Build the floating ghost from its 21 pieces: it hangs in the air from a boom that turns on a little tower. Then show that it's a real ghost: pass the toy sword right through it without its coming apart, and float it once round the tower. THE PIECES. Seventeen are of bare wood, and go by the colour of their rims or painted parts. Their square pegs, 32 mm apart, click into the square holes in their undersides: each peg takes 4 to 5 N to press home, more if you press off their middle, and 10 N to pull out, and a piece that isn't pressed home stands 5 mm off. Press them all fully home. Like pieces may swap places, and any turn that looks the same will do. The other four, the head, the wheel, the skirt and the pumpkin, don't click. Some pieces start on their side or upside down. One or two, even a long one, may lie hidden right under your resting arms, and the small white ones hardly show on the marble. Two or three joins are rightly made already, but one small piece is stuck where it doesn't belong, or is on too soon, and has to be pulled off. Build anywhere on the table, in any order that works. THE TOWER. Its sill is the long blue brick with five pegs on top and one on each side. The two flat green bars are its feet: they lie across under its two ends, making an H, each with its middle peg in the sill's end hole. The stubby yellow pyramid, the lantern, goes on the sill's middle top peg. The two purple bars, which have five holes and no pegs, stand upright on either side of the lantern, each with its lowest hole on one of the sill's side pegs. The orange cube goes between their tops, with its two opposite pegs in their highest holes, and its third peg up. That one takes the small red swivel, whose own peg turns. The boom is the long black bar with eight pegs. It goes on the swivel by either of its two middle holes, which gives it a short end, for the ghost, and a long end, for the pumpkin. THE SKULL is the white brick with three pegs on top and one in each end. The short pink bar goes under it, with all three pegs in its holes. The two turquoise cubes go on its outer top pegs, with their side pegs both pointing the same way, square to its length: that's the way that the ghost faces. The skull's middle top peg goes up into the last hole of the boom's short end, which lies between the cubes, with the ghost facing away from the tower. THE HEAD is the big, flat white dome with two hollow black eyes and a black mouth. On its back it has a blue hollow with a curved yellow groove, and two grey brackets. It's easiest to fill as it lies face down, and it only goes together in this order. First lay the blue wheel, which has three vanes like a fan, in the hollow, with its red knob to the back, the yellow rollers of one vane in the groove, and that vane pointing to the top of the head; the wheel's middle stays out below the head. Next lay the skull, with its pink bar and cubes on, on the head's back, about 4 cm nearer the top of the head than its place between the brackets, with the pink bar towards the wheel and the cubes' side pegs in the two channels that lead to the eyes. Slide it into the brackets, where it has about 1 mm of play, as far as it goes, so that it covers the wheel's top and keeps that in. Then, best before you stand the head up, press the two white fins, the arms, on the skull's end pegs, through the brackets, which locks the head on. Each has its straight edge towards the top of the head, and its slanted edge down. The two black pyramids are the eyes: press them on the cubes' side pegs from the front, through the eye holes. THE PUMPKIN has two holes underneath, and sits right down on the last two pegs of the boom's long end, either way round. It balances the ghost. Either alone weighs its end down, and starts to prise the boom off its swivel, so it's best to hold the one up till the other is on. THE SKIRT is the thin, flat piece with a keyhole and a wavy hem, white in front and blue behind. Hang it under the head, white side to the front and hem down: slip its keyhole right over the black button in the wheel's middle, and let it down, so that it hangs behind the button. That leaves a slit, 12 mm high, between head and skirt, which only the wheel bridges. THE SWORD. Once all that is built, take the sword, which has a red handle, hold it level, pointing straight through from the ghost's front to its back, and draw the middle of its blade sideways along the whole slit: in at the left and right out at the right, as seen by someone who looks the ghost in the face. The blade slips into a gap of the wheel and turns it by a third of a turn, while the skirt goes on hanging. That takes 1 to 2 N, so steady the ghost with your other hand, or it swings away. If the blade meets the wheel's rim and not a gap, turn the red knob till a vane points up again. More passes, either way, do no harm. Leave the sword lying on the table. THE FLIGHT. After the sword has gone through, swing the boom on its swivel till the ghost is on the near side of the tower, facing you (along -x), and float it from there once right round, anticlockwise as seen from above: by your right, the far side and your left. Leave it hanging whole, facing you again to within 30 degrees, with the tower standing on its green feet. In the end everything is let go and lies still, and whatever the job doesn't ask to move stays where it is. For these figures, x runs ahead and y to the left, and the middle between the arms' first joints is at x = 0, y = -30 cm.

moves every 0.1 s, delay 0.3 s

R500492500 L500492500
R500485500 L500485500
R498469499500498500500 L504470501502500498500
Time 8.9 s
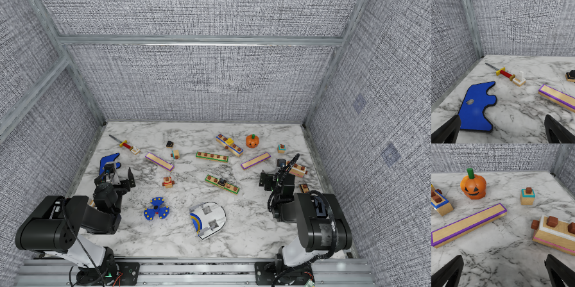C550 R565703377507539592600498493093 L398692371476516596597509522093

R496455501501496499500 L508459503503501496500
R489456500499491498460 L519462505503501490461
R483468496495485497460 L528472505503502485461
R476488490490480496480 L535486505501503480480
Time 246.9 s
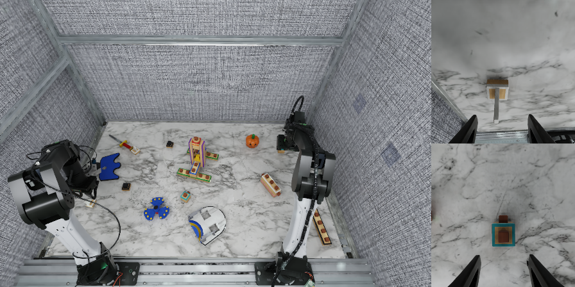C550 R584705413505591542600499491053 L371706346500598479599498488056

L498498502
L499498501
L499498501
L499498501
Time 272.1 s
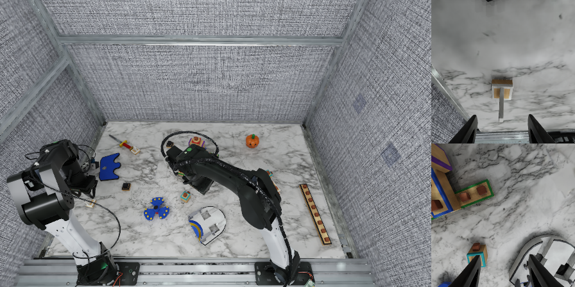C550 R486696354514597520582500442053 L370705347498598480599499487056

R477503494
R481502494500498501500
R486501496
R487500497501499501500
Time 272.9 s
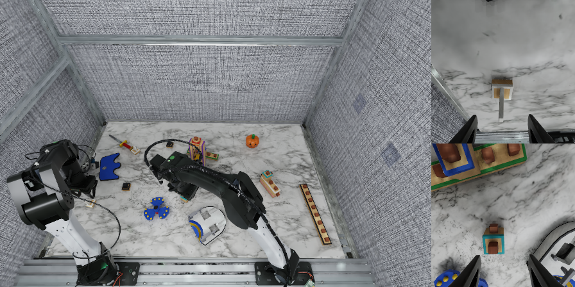C550 R473703350511598517586499449053 L370705347498598480599499487056

R492498497
R492498498501500501500
R494496498
R496495498
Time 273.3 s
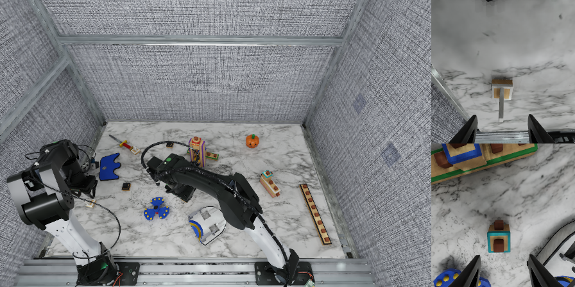C550 R470705350511598517586499450053 L370705347498598480599499487056

R497494499
R497494500
R497494500
R497494500
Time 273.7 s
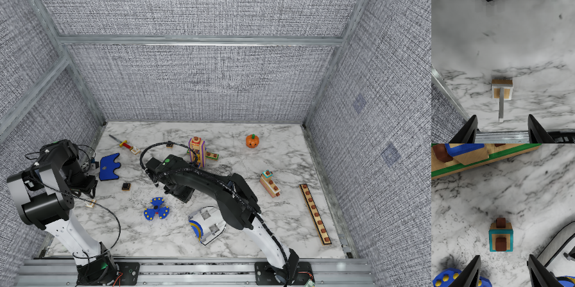C550 R469705349510598517587499450053 L370705347498598480599499487056

R497494500
R497494500
R498495500
R500496500
R502497500
R502497501
R502498501
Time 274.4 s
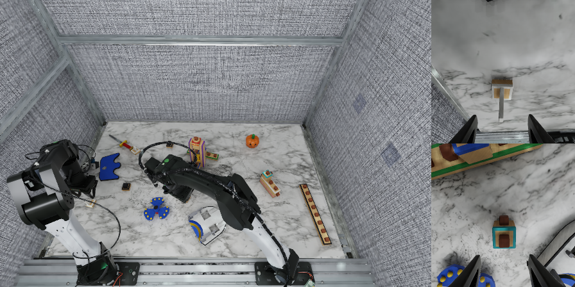C550 R468705349509598518587501450053 L370705347498598480599499487056

R502498501
R502498501
R502498501
R502498501
R502498501
R502498501
R502498501
R502498501
R501498501
R501498501
R501498501
R501498501
R501503503 L499506499500501500500
R502509505 L498511498
R502516507 L498519497499502500500
R503521508501499499500 L499524495
R504523507 L499524494499503499500
R503518506 L498517496
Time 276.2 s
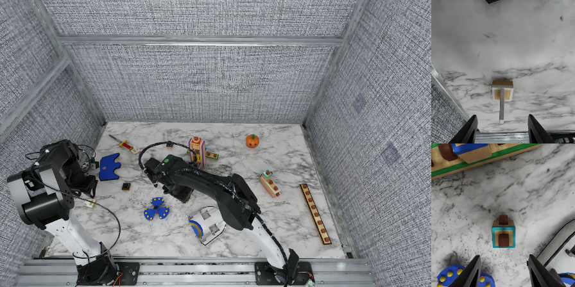C550 R468705349509598517586501450053 L369706347498598481599500487056

R503517507 L497514497
R503515508 L497513496
R505516508 L498515494
R506517507 L498515494
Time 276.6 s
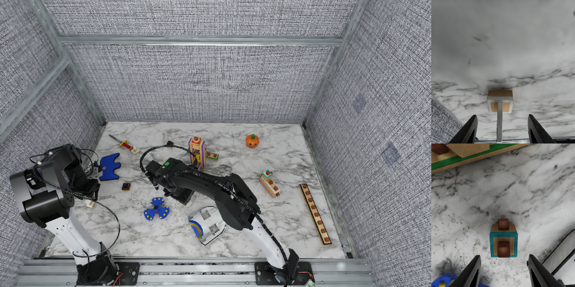C550 R468709349509598517587501450053 L370711346499598480599498485056

R506516506 L498513494
R505515506 L498512494
R504514506 L498512494
R505512506 L497511494
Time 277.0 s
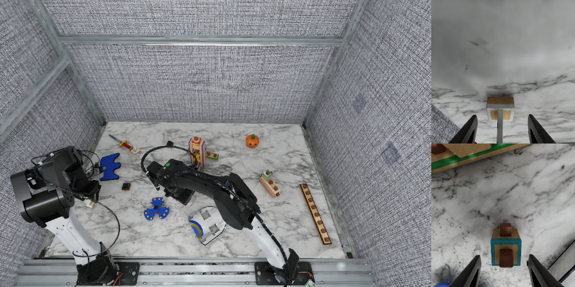C550 R468712350509598518587501450053 L370714346498598480599499485056

R505511505 L498509494
R506509504 L498507494
R506508504 L498506494
R506508504 L499505494
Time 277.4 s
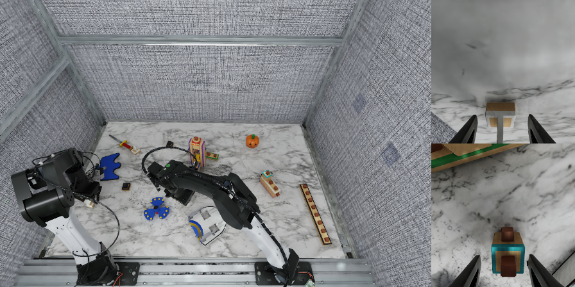C550 R467713350508598518587502450053 L370716346498598481599499485056

R506508504 L499505494
R506508504 L499505494
R506508504 L499505494
R506508504 L499505494
R506508504 L499505494
R505507503 L499505494
R503504502 L499503496
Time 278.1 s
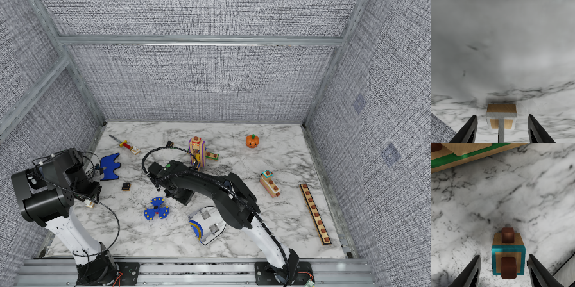C550 R467714350508598518587502450053 L369716346498598481599499485056

L499501499
hold
hold
R500500500500500500460 L499500500500500501460
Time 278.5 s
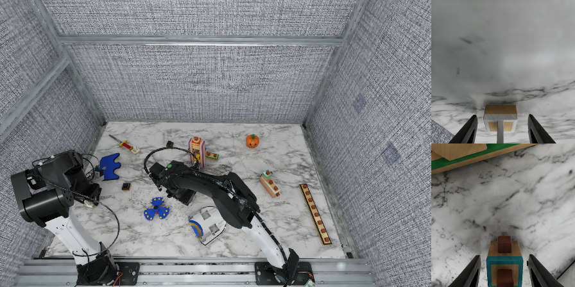C550 R469716351510598518587500451053 L369717345499598480599498485056

R500500500500500500460 L499500500500500501460
R500500500500500500467 L499500500500500501464
R500500500500500500471 L500500500500500500471
R500500500500500500471 L500500499500500500471
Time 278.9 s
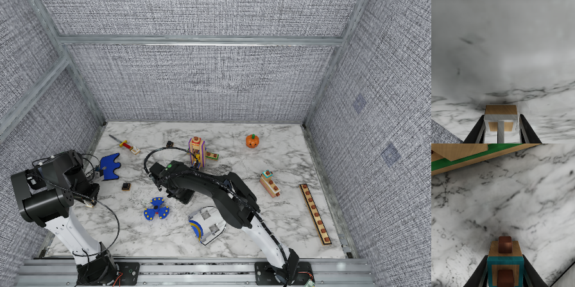C550 R469716351510598518587500451032 L369717345498598480599498485033

R500500500500500500471 L500500499500500500471
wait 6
R500494500 L500494500
R501488499 L500488500
R508475500 L501482500500497500490
R514461501500502500490 L502475500500493500490
R513459502 L501475503502493501490
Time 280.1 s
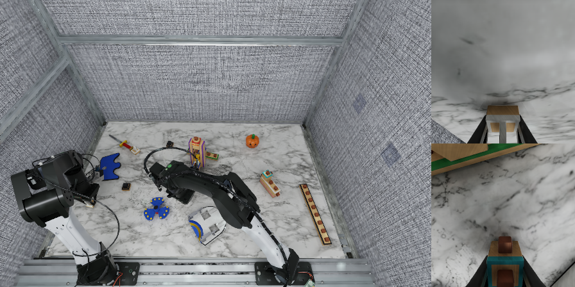C550 R469716351510598518587500451030 L369717345498598480599499484030

R520450503502504502490 L502478504503489501490
R526445502503504504490 L504482504503485501490
R532443502503505504490 L504484505504482501490
R528455500502504503490 L503485506504485501490
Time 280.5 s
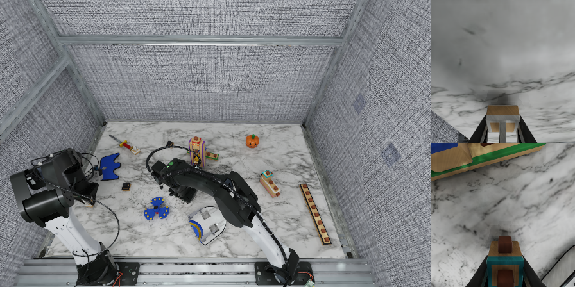C550 R473713351514598516586496449030 L370715344499597478599498488030

R530463499501504502490 L504486507505485501490
R534469497500504500490 L505486508505483500490
R540467497500505500490 L506487508505481500490
R531467498501504502490 L505487508505484500490
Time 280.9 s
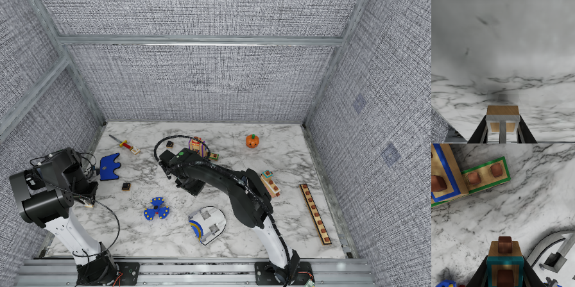C550 R481701354511598517583500445030 L370714343501597477600499500030

R533466499501505502490 L506487508505484500490
R535469497501505502490 L506487508505483500490
R542470497500505501490 L507487508505481500490
R534474496501504501490 L506487508505484500490
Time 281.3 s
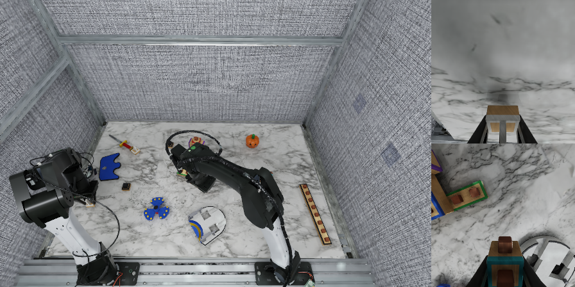C550 R491695354514598516580499440030 L371714343503597478599500514030

R534474497501504502490 L506487507504483500490
R536477496501504502490 L507487507504482500490
R542477496501505502490 L507487507504481500490
R534478497501504502490 L506487506504484500490
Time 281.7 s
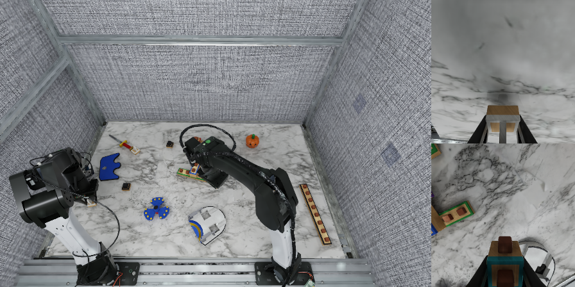C550 R503690355515598515576498435030 L372714344506598479596500528030

R534480497501504502490 L507487506504484499490
R535484497501504502490 L507488506503483499490
R542486496501505501490 L508488506503481499490
R533485497502504502490 L507488505503484499490
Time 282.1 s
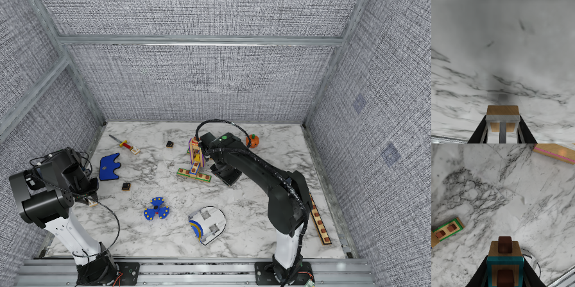C550 R514686356516598514571499430030 L373714344508598481591501541030

R532487498502503503490 L506489505503486499490
R533490499502503502490 L506489504503488499490
R538493499502504502490 L506489504502488499490
R530492500503504503490 L506489504502490499490
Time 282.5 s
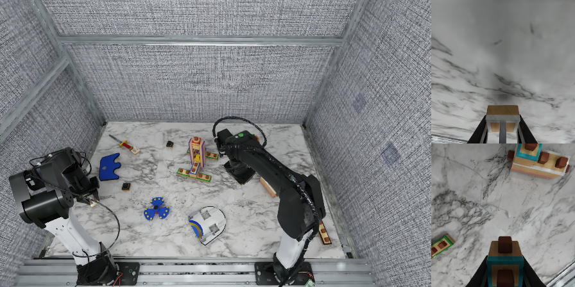C550 R527685356518598512567497425030 L374714345510598482584501554030

R528494501504503503490 L505489504503492499490
R529496502504503503490 L504489503503494499490
R535499503504504503490 L504489503503496499490
R527497503504503503490 L504489503503497499490
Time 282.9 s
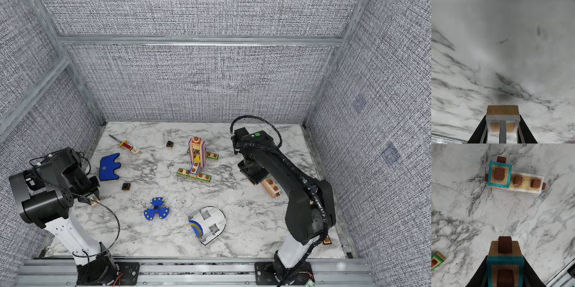C550 R540686356519598509561495421030 L375714345512598483579501561030

R525499503505502503490 L504489503503497499490
R525502504505502503490 L504489503503497499490
R528504505505503503490 L504489503503497499490
R526506506505503503490 L504489503503498499490
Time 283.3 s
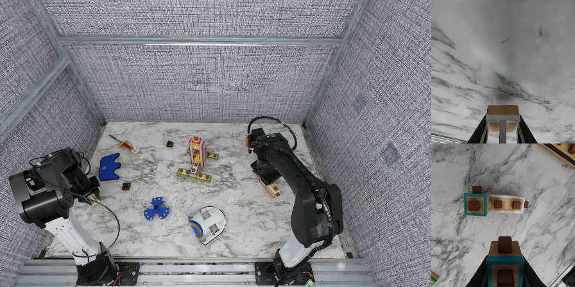C550 R552688356520598507556495417030 L375714345512598483578501562030

R517505507506501503490 L504489503503498499490
R510504506506499503490 L503489503503498499490
R506500506506499503490 L504489503503498499490
R503499506506499503490 L503489503503498499490
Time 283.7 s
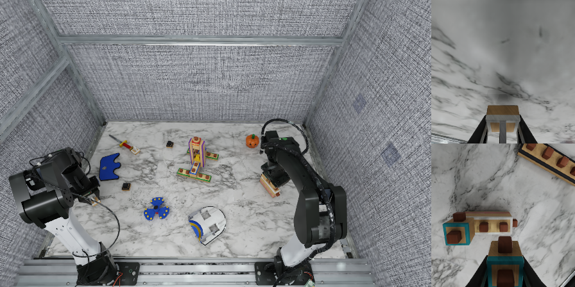C550 R562693356521598506552494415030 L375714345512598483578501563030

R500499506506500503490 L503489503503498499490
R498500505505500504490 L504489503503498499490
R498500505505500504490 L504489503503498499490
R498500505505500503490 L503489503503498499490
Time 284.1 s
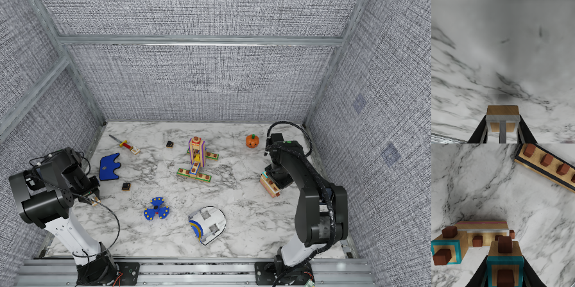C550 R566696357521597506551494414030 L375714345512598483578501563030

R497500504505500503490 L503489503503498499490
R496500504504499503490 L503489503503498499490
R496498504504499503490 L504489503503498499490
R496496504504500503490 L504489503503498499490
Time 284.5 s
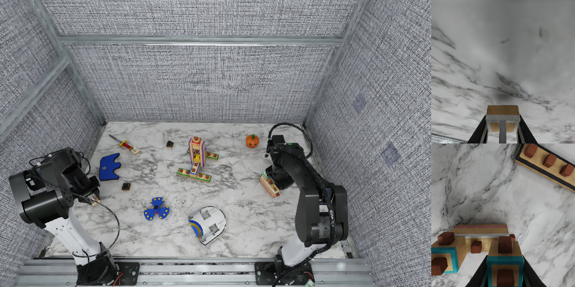C550 R567698357521597507551495414030 L375714345512598483578501563030

R496495503504500503490 L503490503
R496495503504500503490 L503492502
R496495502503500503490 L502492502
R496494503503500503490 L502493502
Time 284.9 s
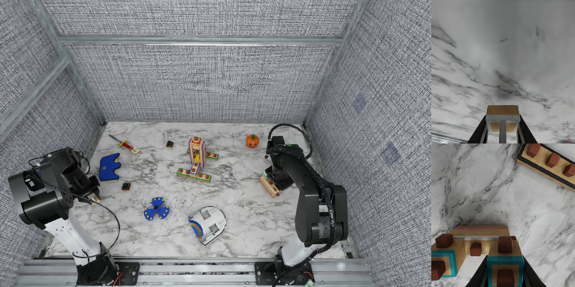C550 R567699357521597508551496414030 L375713346512598484578500563030

R496494503503500503490 L502493502
R496494502503500503490 L502493502
R496494502503500503490 L502493502
R496494502503500503490 L502493502
R496494502503500503490 L502493502
R496494503503500503490 L502493502
R496494502503500503490 L502493502
R497494503503500502490 L501495502
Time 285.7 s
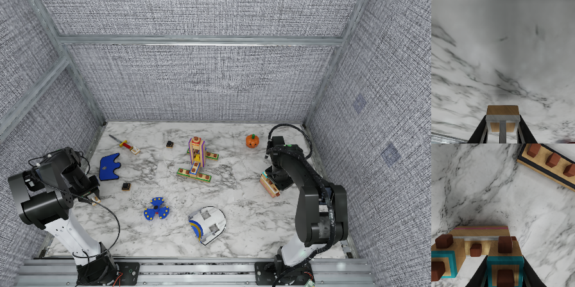C550 R567699357521597508551496414030 L375713346513598484578500563030

R497494503503500502490 L500497502
R498494503503500501490 L500498503
R498494503503500501490 L499498503
R498494503503500501490 L499498503
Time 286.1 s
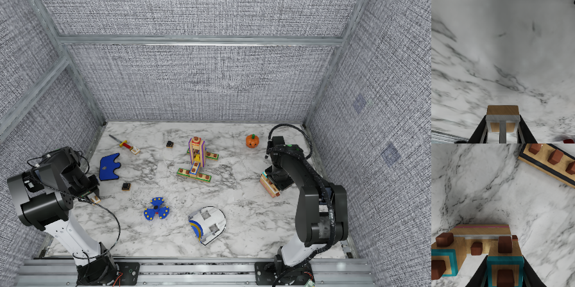C550 R566699357519598508551497414030 L376711345513598485577499564030

R498494503503500501490 L499499503
R498494503503500501490 L499499503
R498494503503500501490 L499499503
R498494502503500501490 L499499503
R499495502 L499499503
R499497502 L499499503
L499499502
hold
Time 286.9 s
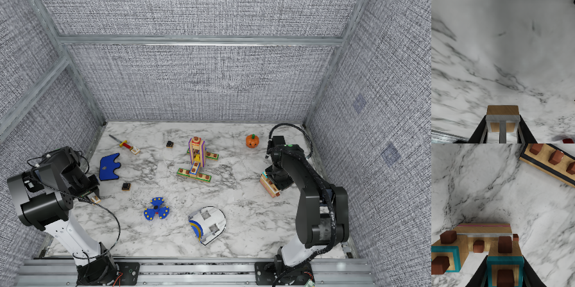C550 R566698358519598510551499414030 L376711346514598485577499564030

hold
hold
R499502501
R499504501500501501490
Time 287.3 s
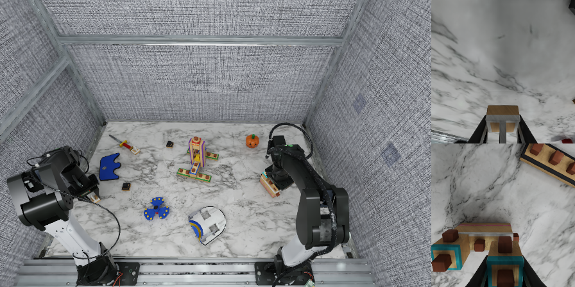C550 R566698358518598510551499414031 L376711346513598486577499564030

R498506501
R497508500500502502490
R498508499499501502490
R498508497
R499507497
R500507496
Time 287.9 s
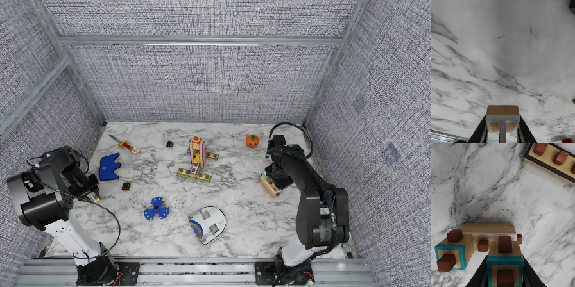C550 R565698359517598512551501414031 L376711346513598486577499564030

R501507496
R501507496
R501506496
R501506496
R501506496
R501506496
R501506496
R501506496
R501505497
R500504499
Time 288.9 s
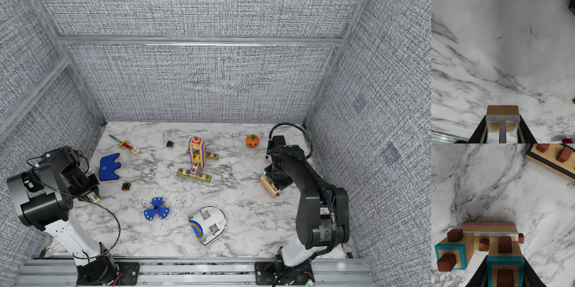C550 R565699359516598512551502414031 L376711346513598486577499564030

R500503500
R500503500
R500503499
R500503499
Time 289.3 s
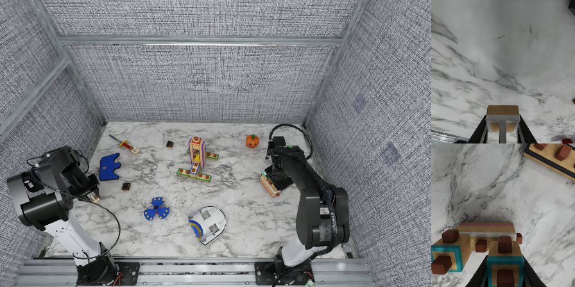C550 R565700358516598511551501414030 L376711346513598486577499564030

R500503499
R500503499
R500502499
R500502499
hold
hold
R500502500
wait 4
R500502500
R500503500499501500490
R500504500
R500504500
R500502500
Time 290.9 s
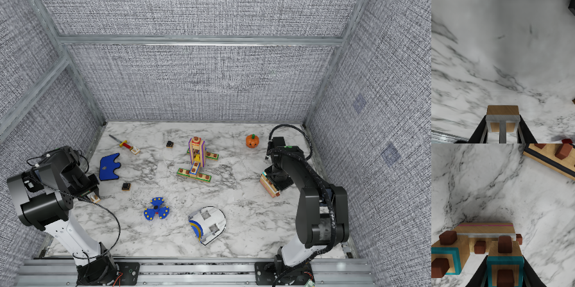C550 R565700358516598510551501414030 L376711346513598486577499564030

R500502499499500500490
R500502499
R500503499
R500502499
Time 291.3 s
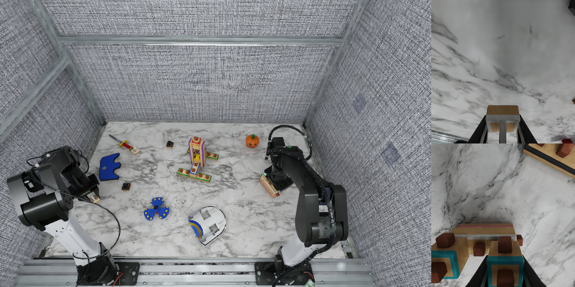C550 R565701358516598509550500413030 L376711346513598486577499564030

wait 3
R499504500500500499490
R498507500502499498490
R497510497500499499490
R498512493498499499490
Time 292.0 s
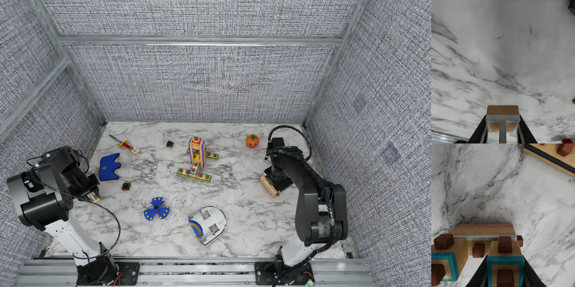C550 R565702358516598509550500413030 L376711346513598486577499564030

R498511490496499500490
R497513488494499500490
R497515486493499501490
R497515486493499501490
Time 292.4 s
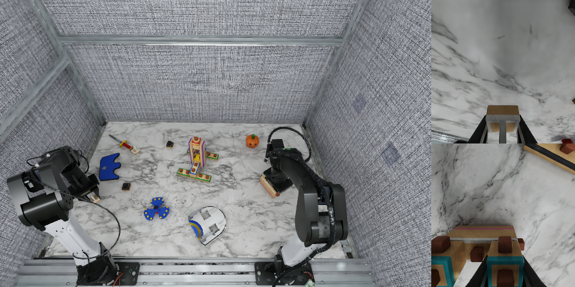C550 R565703358517598510550500413030 L376711346513598486577499564030

R496518484492499501490
R496520482491499502490
R496522480489499502490
R495523479488499503490
R494523479488499503490
R495523479488499502490
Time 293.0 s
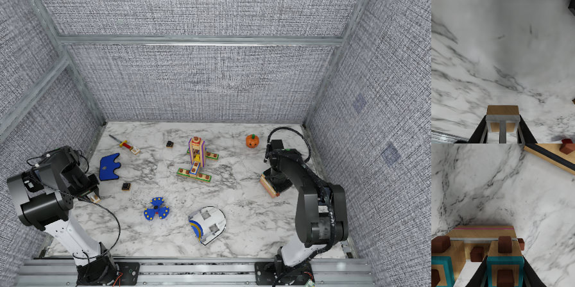C550 R565704358517598510550500413030 L376711346513598486577499564030

R495522479489499502490
R495522480489499502490
R496522480489499502490
R496522479488499503490
R496522479488499503490
R495522479488499503490
R495522480489499503490
R495519483490499502490 L500504500
R496516486492499502490 L501507501
R498510491495499501490 L501514501
R499505496498500500490 L501522501
R499503497498500501515 L501523500
R500502498499500500515 L502522498
R499502498499500500513 L501515499
L502510499
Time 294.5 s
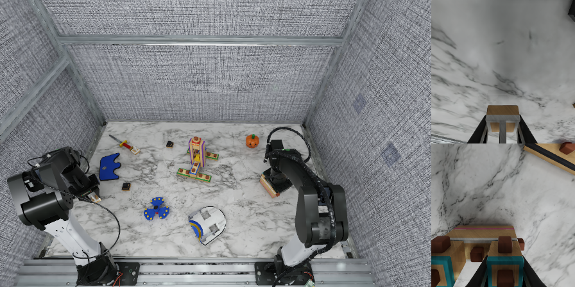C550 R565704358517598511550500413031 L375713347513598487577499564030

R499497500 L502509498
R499495500 L503508497
R498488499 L503508497
R497482498 L503508497
